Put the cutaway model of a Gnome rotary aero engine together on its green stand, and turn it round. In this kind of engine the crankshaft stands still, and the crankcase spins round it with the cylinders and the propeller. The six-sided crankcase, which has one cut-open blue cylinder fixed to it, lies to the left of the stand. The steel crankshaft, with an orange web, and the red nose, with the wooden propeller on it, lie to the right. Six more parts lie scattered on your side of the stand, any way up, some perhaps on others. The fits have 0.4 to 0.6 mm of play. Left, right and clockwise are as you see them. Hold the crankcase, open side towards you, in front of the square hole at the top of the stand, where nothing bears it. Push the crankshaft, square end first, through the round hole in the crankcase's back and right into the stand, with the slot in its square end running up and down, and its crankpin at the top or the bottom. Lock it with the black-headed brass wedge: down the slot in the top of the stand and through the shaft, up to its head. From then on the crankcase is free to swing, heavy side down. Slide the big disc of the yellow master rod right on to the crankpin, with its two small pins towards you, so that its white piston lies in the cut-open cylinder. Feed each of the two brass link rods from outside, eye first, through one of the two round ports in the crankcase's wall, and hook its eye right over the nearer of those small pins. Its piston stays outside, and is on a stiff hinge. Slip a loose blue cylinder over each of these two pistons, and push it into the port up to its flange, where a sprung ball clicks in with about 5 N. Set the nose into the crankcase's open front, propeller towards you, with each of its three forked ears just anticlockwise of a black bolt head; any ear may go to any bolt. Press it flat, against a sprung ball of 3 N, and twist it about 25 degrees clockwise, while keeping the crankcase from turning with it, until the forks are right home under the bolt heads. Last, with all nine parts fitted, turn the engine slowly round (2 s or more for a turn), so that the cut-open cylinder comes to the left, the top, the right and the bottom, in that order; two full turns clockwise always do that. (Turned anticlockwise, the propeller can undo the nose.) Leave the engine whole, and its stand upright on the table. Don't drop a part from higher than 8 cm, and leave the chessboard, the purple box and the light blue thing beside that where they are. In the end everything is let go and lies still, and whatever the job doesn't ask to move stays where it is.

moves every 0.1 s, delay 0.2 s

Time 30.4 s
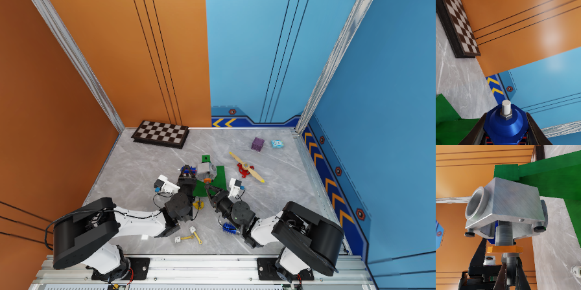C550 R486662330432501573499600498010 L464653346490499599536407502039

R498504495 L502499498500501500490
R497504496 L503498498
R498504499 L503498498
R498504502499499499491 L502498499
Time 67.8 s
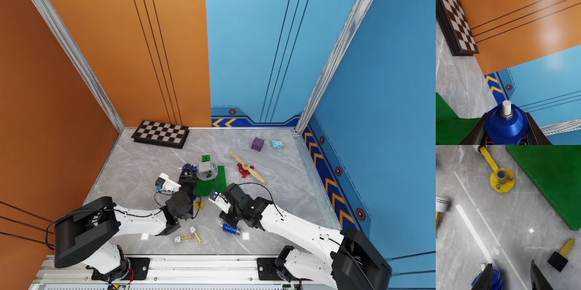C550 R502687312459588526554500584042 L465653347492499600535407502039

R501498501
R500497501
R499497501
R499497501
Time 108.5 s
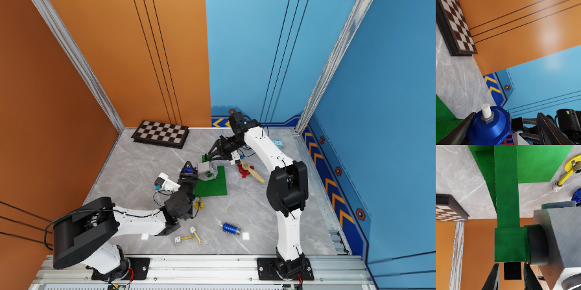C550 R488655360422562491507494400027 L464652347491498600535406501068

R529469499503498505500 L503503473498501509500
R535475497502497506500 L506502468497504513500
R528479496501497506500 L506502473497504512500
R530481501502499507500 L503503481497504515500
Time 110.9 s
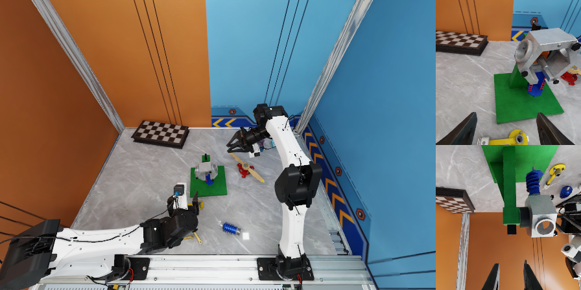C550 R508643362419558493507498400027 L468665324510533594599500489068

R501503500 L504500491494509523500
R501503500 L504501491495510523500
R501503500 L504502491494510523500
R501503500 L504503491494510523500
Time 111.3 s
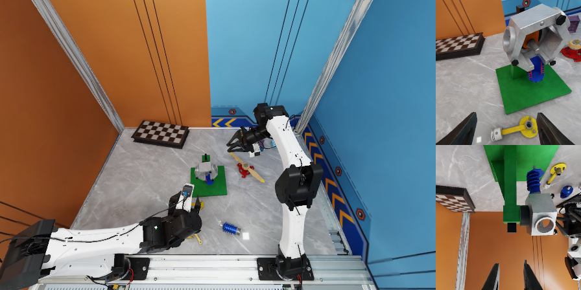C550 R508642362419558494507499400027 L469666322510541591595522480068

R501503500 L506503491494510523500
R501503500 L506504491494511524500
R501503500 L505505493494511524500
R501503500 L504504496493511524500
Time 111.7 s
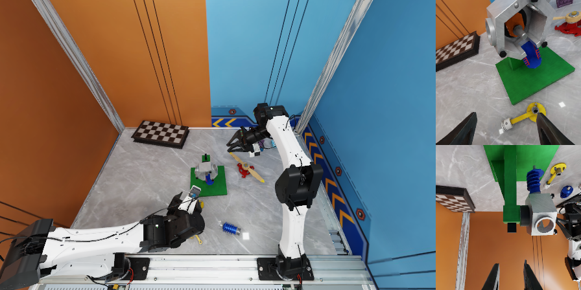C550 R508642362419558494507499400027 L469667319509549587585541468068

R501503500 L505504498493510523500
R501503500 L506505499492511523500
R500503500 L505505501492511523500
R500502500 L503505502491511523500
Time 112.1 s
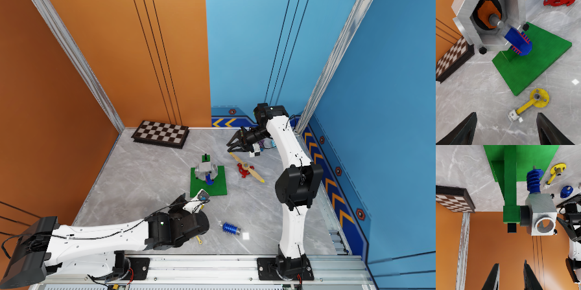C550 R508642362419558494507499400027 L470668318506558581568557455068

L502505503491511523500
L503505503491511522500
L503506503490511522500
L503506503489512522500
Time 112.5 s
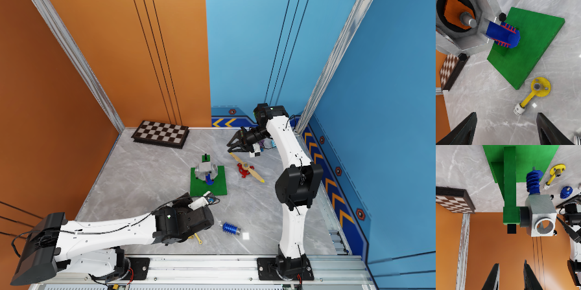C550 R509643362419559494507499400027 L471670318501566575548566442068

L503505503488512521500
L502505502488512521500
L502506502488513520500
L502507501487513520500
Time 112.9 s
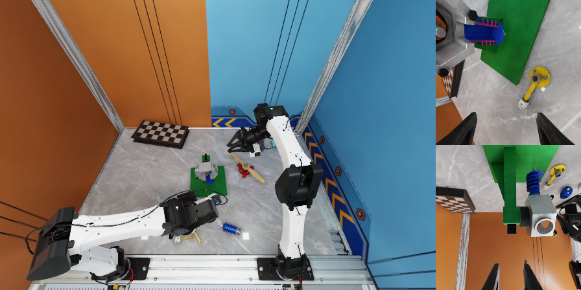C550 R509643362419559494507499400027 L472672319495573569529567431068

L501507502486513520500
L502506502485513519500
L502506501485514519500
L501507500484514519500
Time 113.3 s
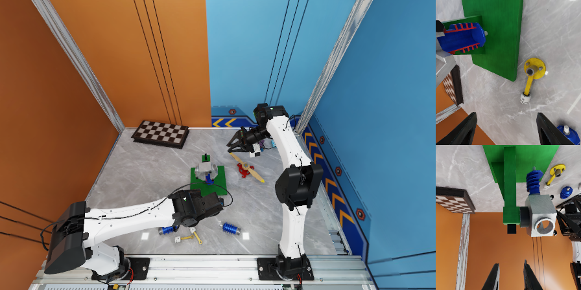C550 R509643362419559494507499400027 L472674320488580558505559420068

L501507500483514518500
L500508500483514518500
L499508500482514517500
L499508499481514517500
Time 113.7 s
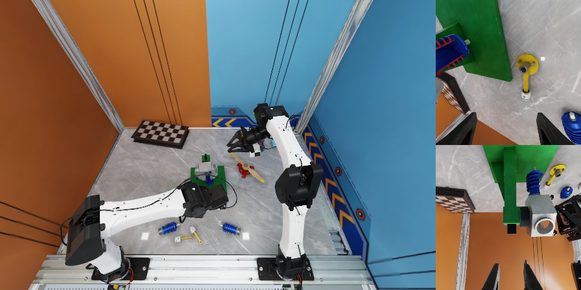C550 R509643362419559494507499400027 L474675321482586548484545412068

L499508499480514516500
L499508499480514516500
L498508498479514515500
L497508497478514515500
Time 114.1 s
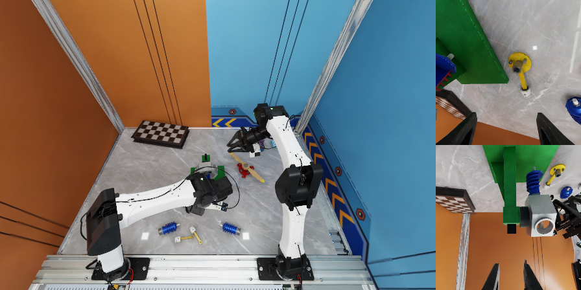C550 R509643362419559494507499400027 L475677322475590536467527410068

L498507498482511512500
L498506499487507509500
L499505499490504507500
L500505501492503505500
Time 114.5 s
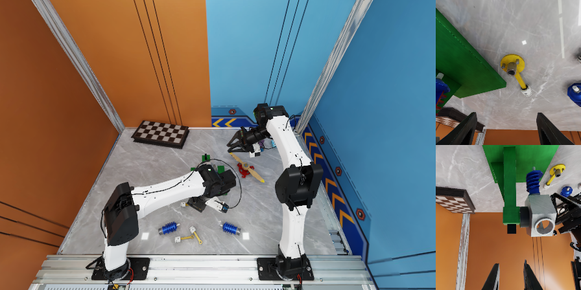C550 R509643362419559494507499400027 L476678324469592524453507412068

L501505503493502504500
L499505501495501504500
L499505499496500504500
L498504498497499503500
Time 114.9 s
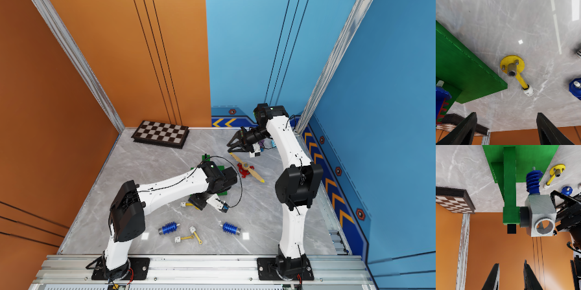C550 R509643362419559494507499400027 L476679325468593520450501414068

L498504498497499503500
L499504498498499503500
L498504498498498503500
L498504498498498502500
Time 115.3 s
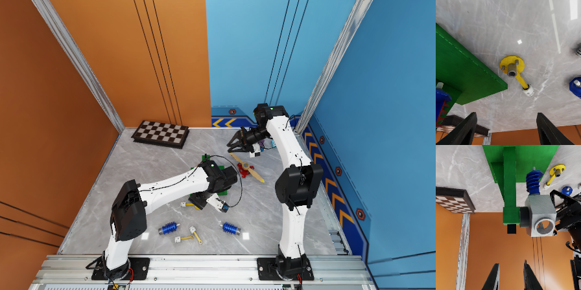C550 R509643362419559494507499400027 L476679325468593519449500414068

L498502498
hold
hold
hold
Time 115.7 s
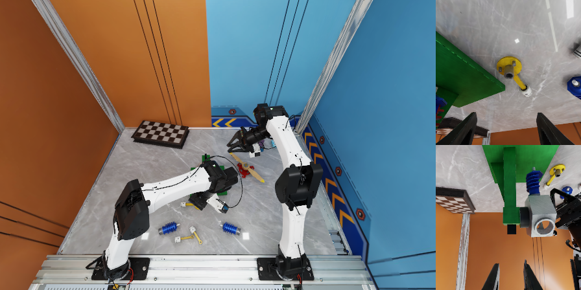C550 R509643362419559494507498400027 L476680324465592517449497414068

hold
hold
L501504499501493499470
L501507497501486498470
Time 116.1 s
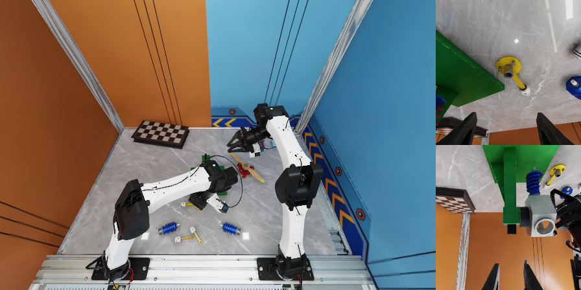C550 R509643362419559494507499400027 L476680324465592517450497413068

L501512497501480498483
L501515497501477498500
L501517497501476499500
L500517497501475499500
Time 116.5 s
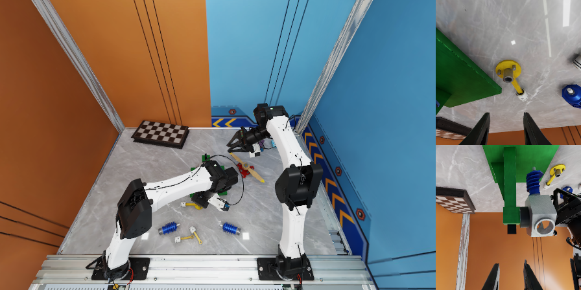C550 R509643362419559494507499400027 L476682324464593513461498408038

L504518499502476498500
L506517501503478497500
L506512502503484497500
L504511502502489498500
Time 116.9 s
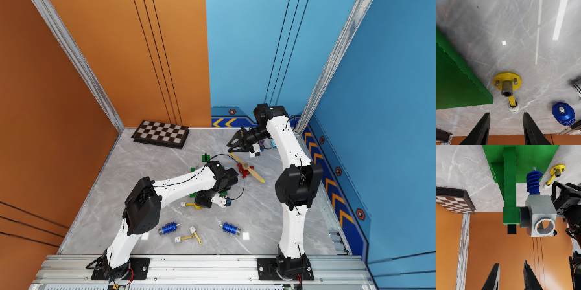C550 R509643362419559494507499400027 L476688324462593505484499401038

L502510502502493499500
L501511501501495499500
L500512501500497500500
L499513500
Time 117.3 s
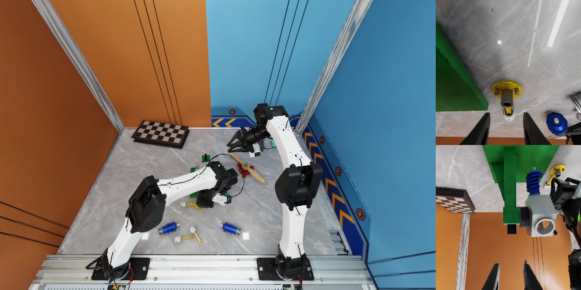C550 R509643362419559494507499400027 L477691324462593502496500400038

L497514499499498501500
L496515499499498502500
L496512499
L497509499
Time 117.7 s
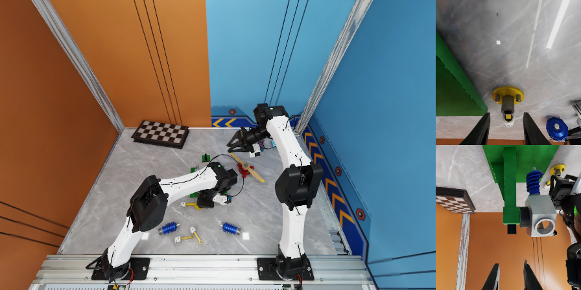C550 R509643362419559494507499400027 L476693324462593501498500400038

L498506499
L498505499
L498505499
L498505499
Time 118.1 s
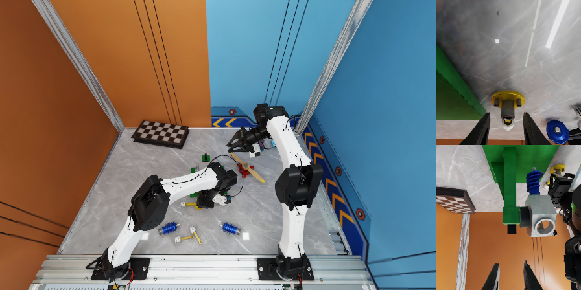C550 R509643362419559494507499400027 L476695324461592500500500400038

L499504499
L500502500
hold
hold
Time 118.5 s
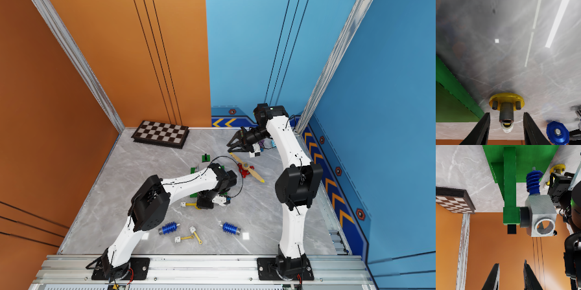C550 R509643362419559494507499400027 L476696324461592499500499400038

hold
hold
L499500500500500500462
L499500500500500500462
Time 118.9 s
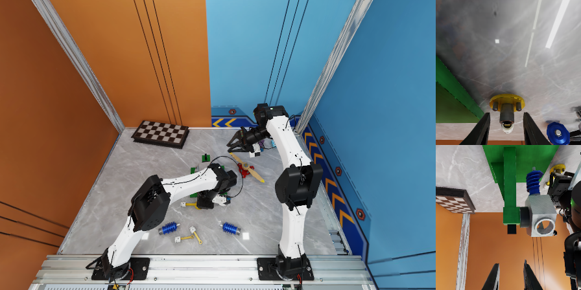C550 R509643362419559494507499400027 L476696324461592500500499400038

L500500500500500500484
L500500500500500500485
L500500500500500500485
L500500500500500500485
